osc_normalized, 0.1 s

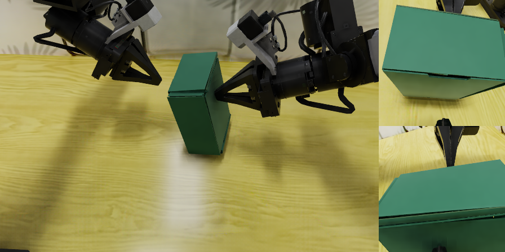R 274 -55 127, 9 91 -41, 96 -18 -19, 0. L 309 64 124, -25 -85 -47, -97 18 18, 0. Camera -148 -21 514, 67 3 -75, 5 -100 0

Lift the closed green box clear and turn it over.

[0.004, 0.018, 0.000, 0.000, 0.000, 0.000, 1.00, 0.000, 0.000, 0.000, 0.000, 0.000, 0.000, 1.00]
